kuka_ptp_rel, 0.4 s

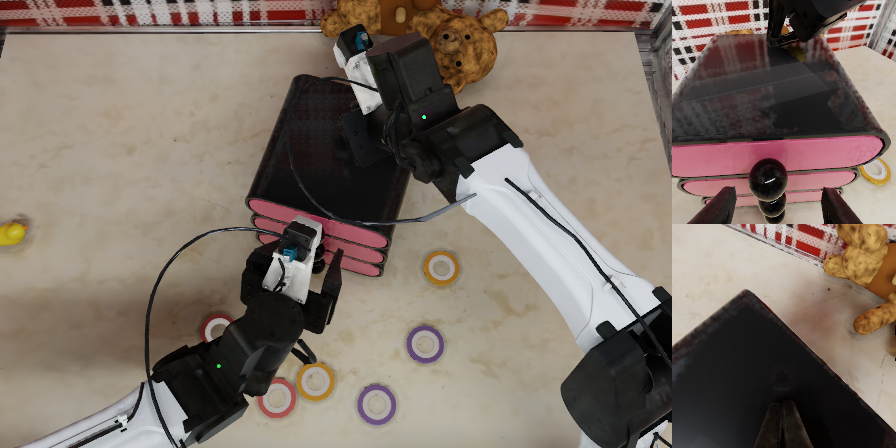R joints 30 114 105 -37 0 0, 477 -32 197, 59 33 -73, 49 -87 0, 0. L joints -53 81 38 19 -28 -11, 307 30 163, 86 -36 -36, -39 -92 -1, 57. Camera 52 12 885, 37 -2 -93, -2 -100 1

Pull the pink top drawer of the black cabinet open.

R: PTP_REL {A1 -0.05, A2 0.17, A3 0.24, A4 -0.07, A5 -0.04, A6 -0.04}
L: PTP_REL {A1 0.96, A2 3.37, A3 1.22, A4 -0.65, A5 0.38, A6 -0.16}
L: GRIP(55.9)
